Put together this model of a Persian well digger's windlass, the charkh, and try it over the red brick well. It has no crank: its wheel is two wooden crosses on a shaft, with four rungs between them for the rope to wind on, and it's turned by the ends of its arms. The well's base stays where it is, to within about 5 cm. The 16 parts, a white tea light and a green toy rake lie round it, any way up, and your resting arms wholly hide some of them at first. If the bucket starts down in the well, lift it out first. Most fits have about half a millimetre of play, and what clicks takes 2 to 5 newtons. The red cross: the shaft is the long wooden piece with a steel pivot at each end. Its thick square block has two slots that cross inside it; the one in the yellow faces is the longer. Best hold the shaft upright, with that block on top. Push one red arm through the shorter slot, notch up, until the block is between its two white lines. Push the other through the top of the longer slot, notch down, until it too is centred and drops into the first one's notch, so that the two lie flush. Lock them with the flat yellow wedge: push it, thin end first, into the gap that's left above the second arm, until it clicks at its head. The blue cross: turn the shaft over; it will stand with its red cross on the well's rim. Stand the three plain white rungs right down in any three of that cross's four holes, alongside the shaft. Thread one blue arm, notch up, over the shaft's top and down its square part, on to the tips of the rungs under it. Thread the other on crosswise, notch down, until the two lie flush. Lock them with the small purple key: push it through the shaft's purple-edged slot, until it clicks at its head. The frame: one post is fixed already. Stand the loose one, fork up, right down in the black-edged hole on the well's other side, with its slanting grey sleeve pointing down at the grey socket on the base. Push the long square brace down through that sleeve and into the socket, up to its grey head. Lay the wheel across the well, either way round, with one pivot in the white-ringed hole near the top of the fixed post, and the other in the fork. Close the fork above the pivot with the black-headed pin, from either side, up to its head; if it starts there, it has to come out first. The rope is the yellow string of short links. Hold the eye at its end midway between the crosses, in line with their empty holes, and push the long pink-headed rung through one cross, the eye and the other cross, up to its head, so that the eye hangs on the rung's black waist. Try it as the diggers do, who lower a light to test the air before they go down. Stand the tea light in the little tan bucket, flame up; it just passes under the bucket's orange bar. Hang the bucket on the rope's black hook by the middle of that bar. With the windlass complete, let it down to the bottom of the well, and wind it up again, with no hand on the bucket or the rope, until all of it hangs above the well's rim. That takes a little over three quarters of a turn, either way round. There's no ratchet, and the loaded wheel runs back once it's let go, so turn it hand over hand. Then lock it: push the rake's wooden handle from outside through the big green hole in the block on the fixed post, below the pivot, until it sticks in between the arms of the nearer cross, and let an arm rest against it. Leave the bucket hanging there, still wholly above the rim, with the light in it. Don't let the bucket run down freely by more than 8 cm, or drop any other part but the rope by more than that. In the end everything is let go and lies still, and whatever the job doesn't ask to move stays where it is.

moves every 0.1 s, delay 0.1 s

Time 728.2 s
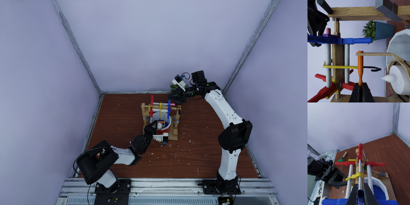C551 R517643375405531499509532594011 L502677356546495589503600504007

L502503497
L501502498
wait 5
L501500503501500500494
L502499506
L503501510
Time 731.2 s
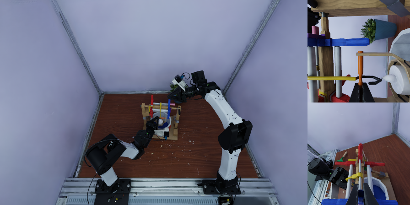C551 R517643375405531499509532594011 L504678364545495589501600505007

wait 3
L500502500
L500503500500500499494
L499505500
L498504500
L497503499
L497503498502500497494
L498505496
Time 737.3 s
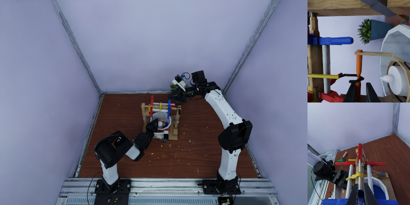C551 R517643375405531499509532594010 L503685364546494589503600506019

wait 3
L495501490
L490502479
L484504468
L480501462500500500500
L482496464500501499500
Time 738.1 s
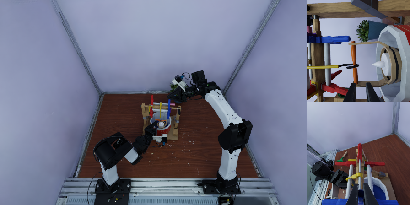C551 R517643375405531499509532594010 L501687358547496588501600504018

L484490467501501498500
R500499497504500500490 L491486475501504497520
R499499495508500499490 L495488480499506497520
R499498490516500498490 L500492485496508499511
R499497488521500497490 L504499486494510501500
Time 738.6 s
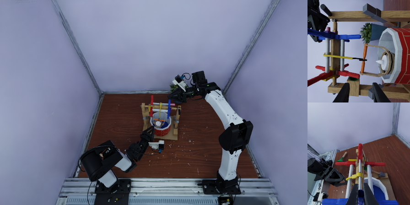C551 R518643375405530499508529595010 L497682347550493587505600505038

R499497486526501496490 L507503487492511503500
R498498485529501496490 L509506487491512504500
R498499485530501496490 L510505489490513504500
R498500485530501496490 L511501491490513504500
R498502486529501496490 L512497492490514504500
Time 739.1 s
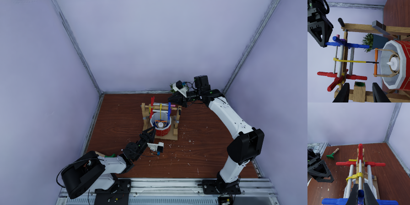C551 R518642369406532509509498600010 L499676343560495580509600500038

R498503486529501496490 L512494492491515504500
R498504487528501496490 L511493491490515504500
R498505486528501497490 L511492490489516505500
R498506487528501497490 L510489489489516505500
R498507487528501497490 L509486488488516505500
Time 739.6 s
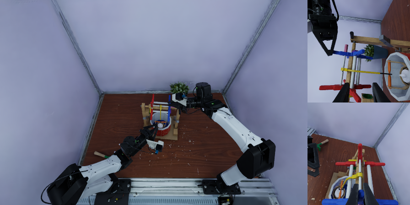C551 R517644363407530521508462592010 L503667341572498569509599493038

R498508488527500497490 L507485487487517506500
R499508488527500497490 L505483487486517507500
R499508489525500497490 L501479486485517508500
R499508491523500498490 L499477485484518508500
R499507493519500498490 L498483484485517508500
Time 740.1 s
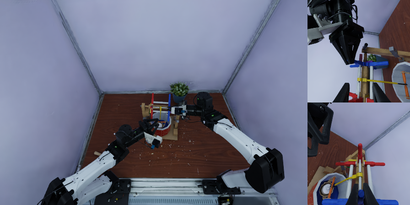C551 R516647358408525530506433574010 L504651340583505556505599484038

R500507493518500499490 L497484485483516509500
R500508493518500498490 L495485486481517510500
R500507493518501499490 L494485489481515510500
R500508493519501498490 L491487495478515510500
R500509493521501498490 L490490498475516510500
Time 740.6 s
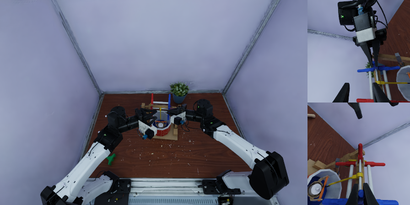C551 R516651355408520535503416555010 L502634340589515542497596472038

R500507495517501499490 L491498499477514508500
R501508495518500499490 L489504503475513506500
R501509495519500499490 L487509507472513505500
R501506496516501499490 L489507507476510504500
R501507497517501499490 L488513508475509501500
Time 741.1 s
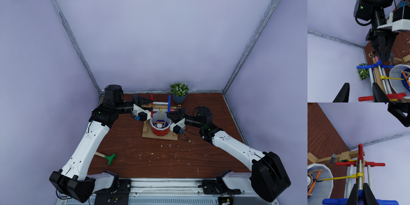C551 R515655353409513539500405532011 L497627350591529528487587452038

R501508496518501499490 L486517507473508499500
R501506496516500499490 L487512507477507498500
R501507497517500499490 L485517511475505497500
R501508496518499499490 L486519509473505496500
R501506497516499500490 L488514505477504495500
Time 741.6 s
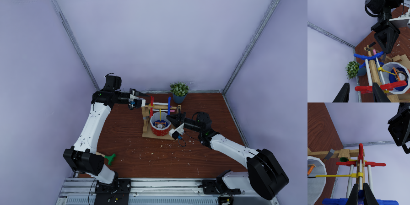C551 R515659352409506541498400510011 L491631360592535517485572432038

R501506497517500500490 L489517504476503494500
R501506498516500500490 L491517499476503494500
R501505498515500500490 L493512499478502494500
R501502497515499500490 L495513498479501494500
R501500497514499500490 L497512495480501494500
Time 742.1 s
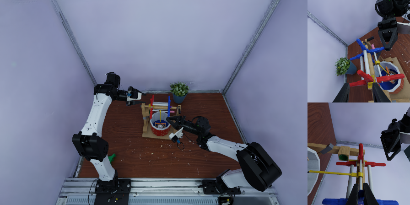C551 R515663352409498542496401486011 L487638367593536510488555418038

R502498497513499500490 L498509495481501494500
R502495496511499501490 L499509496482500494500
R502493496509498501490 L499506496484500495500
R502495496507498501490 L501504492486501495500
R502497497506498501490 L503506490486501496500
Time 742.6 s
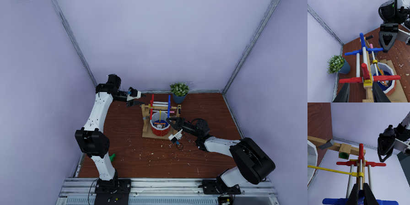C551 R515666353409495542493404473011 L486642369594535507490544411038

R502499497505498501490 L504507489486502496500
R502498496504498501490 L505506489487502496500
R502496496502497501490 L504506489488502496500
R502495496500497501490 L503506490489502496500
R502495496500497501490 L503505490490502496500
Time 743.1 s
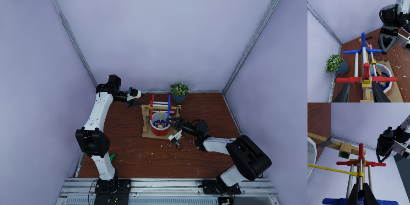C551 R515667353410493542493406467011 L487642368594534506491540409038

R502495496500497502490 L503504490491502496500
R502495495499497502490 L503504490491502496500
R502495496 L502503491492502497500
R501496496 L502501493495501498500
R501496496 L501500496497501499500
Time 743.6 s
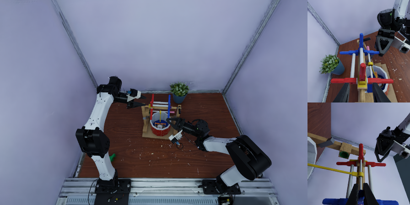C551 R516667353409493541493406467011 L487643367595532503491534407038

R500496496 L501501498
R500496497
R499497498
R499497499
R499498499
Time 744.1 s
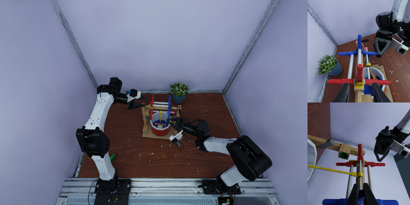C551 R516667352409492540495405469011 L487643366595531501491531405038

R499498499
R499498499
hold
hold
hold
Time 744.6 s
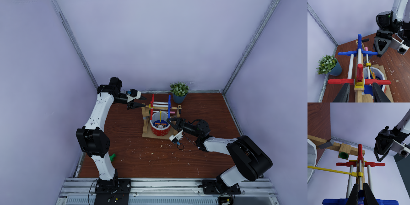C551 R516667352409492540494405469011 L487644366595531501491532406038

hold
hold
hold
hold
hold
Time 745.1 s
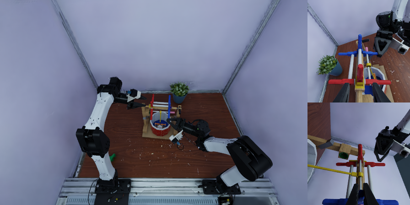C551 R516667352409492540494405469011 L487643366595531501491532406038

hold
hold
hold
hold
hold
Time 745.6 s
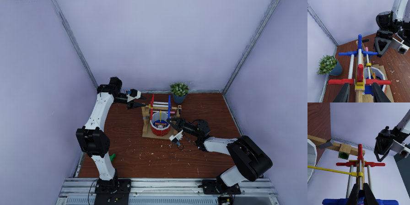C551 R516667352409492540494405469011 L487643366595531501491532406038

hold
hold
hold
hold
hold
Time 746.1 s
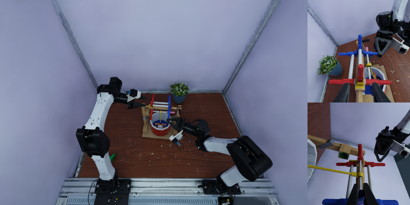C551 R516667352409492540494405469011 L487643366595531502491532406038

hold
hold
hold
hold
hold
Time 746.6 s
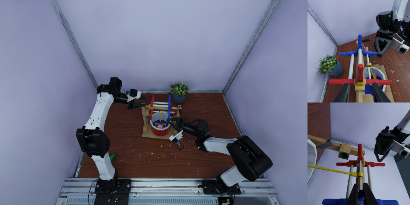C551 R516667352409492540494405469011 L487643366595532502491532406038

hold
hold
hold
hold
hold
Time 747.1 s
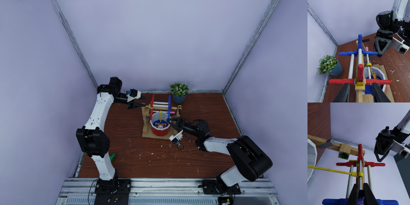C551 R516667352409492540494405469011 L487643366595532502491532406038

hold
hold
hold
hold
hold
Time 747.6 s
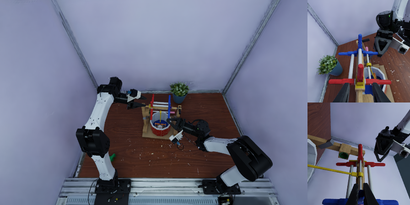C551 R516667352409492540494405469011 L487643366595532502491532406038

hold
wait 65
L508502500
L515503500501500501500
L514504500
L513501501
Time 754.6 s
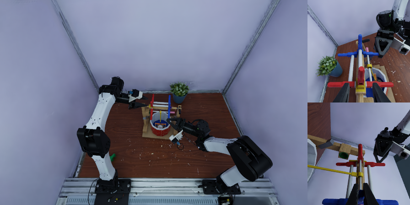C551 R516667352409492540494405469011 L490645366595532500489533406038

L510497502503497501500
L510497502503497500500
L508496500502498500500
L506494499
L505496497
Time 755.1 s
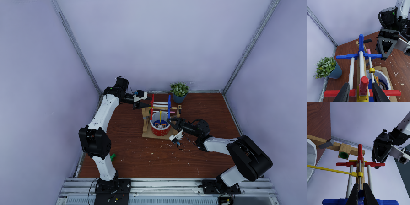C551 R516667352409492540494405469011 L495647368595533501490533406038

L507498494
L507498493500499500500
L505495494
L502494496502499500462
L500494496502499500462
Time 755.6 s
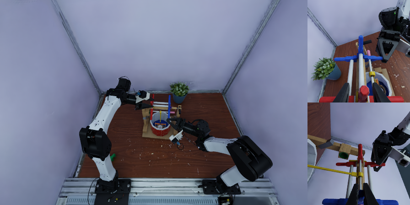C551 R516666352409492540494405469011 L498648367595533501490532406027

L499494495501499500485
L499494497503499500491
L499494497503499500491
L499494497503499500491
L499494498
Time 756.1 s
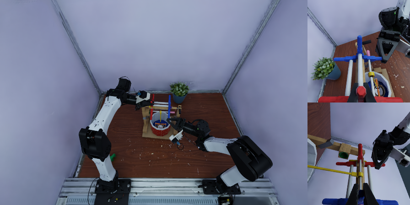C551 R516666352409492540494405469011 L498648367594533501490532406010

L499494498
L499494498
L499495499
L499495499
L500495498
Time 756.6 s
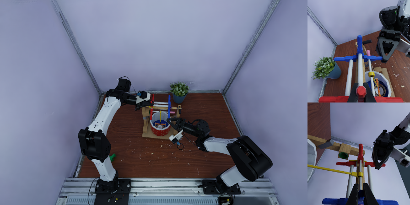C551 R516666352409492540494405469011 L498648366594534502490533406010

L500495498
L500495498
L500495498
L501495498
L501495498
L500496498
L500496499
L500496498
L501496498
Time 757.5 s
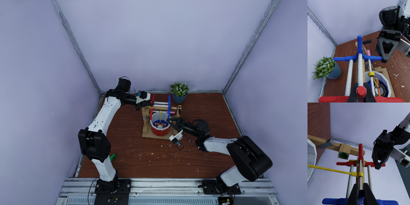C551 R516666352409492540494405469010 L498648366594534502490533406010

L500496498
L500496499
R500501500500500499517 L500496499
R500501500500500499517 L501496498
R500501500500500499514 L501496498
L500496499
L500496499
L500497499
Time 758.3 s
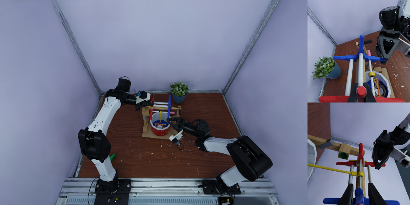C551 R516667352409493540494405469026 L498648366594534502490532406010

R508500496 L501497499
R517500492 L501497499
R526499490502501502511 L500497499
R529500489502503502511 L500497499
R519501492502504504506 L500500499504500499491
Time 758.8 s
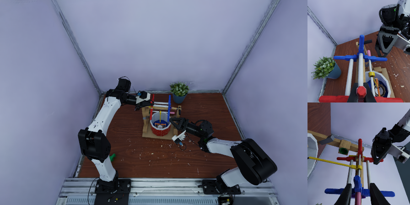C551 R521666351410492543493406468034 L498648366594534502490532406010

R510500494503505505500 L500504498507500500491
R503503497502504505500 L500505495513499499491
R501507500500505504500 L500506494517499499491
R499508500499503503500 L499507494520499499491
R500506499498502502500 L500508495521499499491
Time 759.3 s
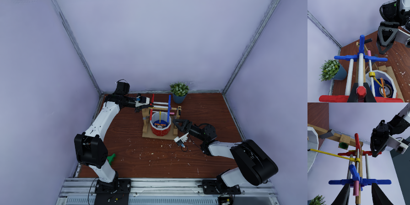C551 R524666350412488546494407464037 L497649364595531507491547412010

R502505499498502502500 L501509495523499499491
R502505499498501501500 L501510496524498498491
R501505498 L502511497524498498491
R501505498 L502511498524499498491
R501505499 L503512500524499499491
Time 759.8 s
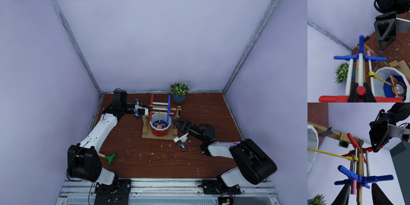C551 R525666350413487548495407464037 L496651359596524517494572431010

R500504499 L503513500525499499491
R500502500 L503514501526498498491
L503514501526498498491
L503514503525498498491
L503514504523499498491
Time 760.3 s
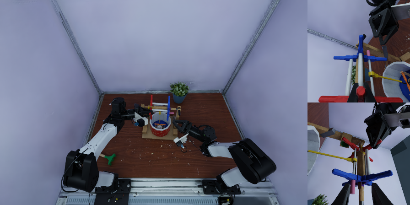C551 R525667350413487548495406466037 L496655357596515523496590456010

L503512505519498499491
L503510506521498498491
L503508506523498498491
L503510506520498498491
L503510508516498499491
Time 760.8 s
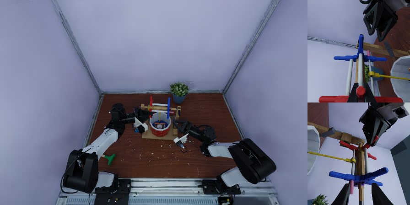C551 R525667350413487548495406466037 L496658356596507525499597477010

L504510509512499499491
L504509509510499499491
L504508509508499500491
L504508509507499500491
L504507509506499500491
